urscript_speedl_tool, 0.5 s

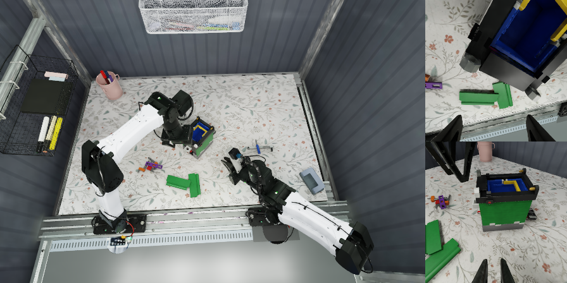R 52 830 345, -68 36 64, 69 0 72, 14. L -116 805 402, 17 98 -7, 98 -17 -7, 65. Camera 965, 0 89 46, 100 0 0

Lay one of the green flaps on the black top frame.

speedl(in_tool([0.000, 0.000, 0.000, 0.00, 0.00, 0.00]), a=5) # right
rq_move(218) # right
speedl(in_tool([-0.034, -0.016, 0.021, -0.12, 0.01, 0.68]), a=5) # left
rq_move(75) # left
